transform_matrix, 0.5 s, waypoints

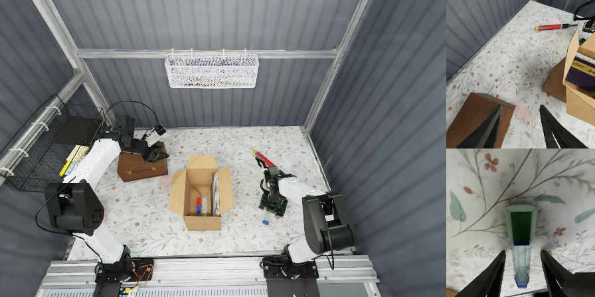R 220 -265 13, -1 0 -100, -42 -91 0, 55. L 416 194 204, 36 -60 -71, -86 -51 0, 56. Camera -128 -49 877, 64 -1 -77, -2 -100 0
right matrix: 0.910 -0.415 -0.008 0.220 -0.415 -0.910 0.000 -0.265 -0.007 0.003 -1.000 0.013; gripper: 0.055
left matrix: 0.361 -0.858 0.365 0.416 -0.610 -0.513 -0.604 0.194 0.705 -0.005 -0.709 0.204; gripper: 0.056

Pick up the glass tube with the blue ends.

right matrix: 0.909 -0.416 0.006 0.225 -0.416 -0.909 0.003 -0.264 0.004 -0.005 -1.000 0.006; gripper: 0.000
left matrix: 0.360 -0.862 0.357 0.416 -0.612 -0.507 -0.607 0.194 0.704 0.000 -0.710 0.202
